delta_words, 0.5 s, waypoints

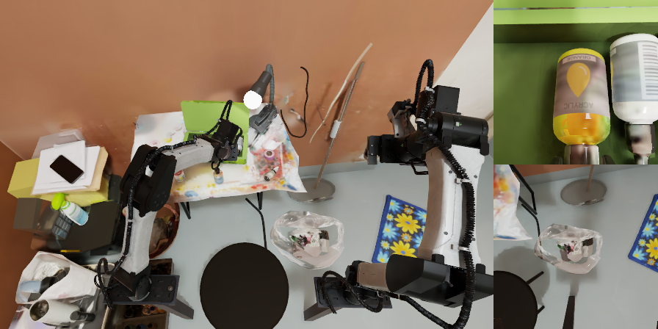R 351 543 405, 2 88 47, 100 1 -5, 94. L -92 809 627, 4 80 60, 100 1 -7, 23. Camera 855, -1 82 57, 100 2 0

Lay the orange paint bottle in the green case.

R right 0 L right 8 down 4 away 14 tipaway 2 ccw 1 tipright 1 close 10
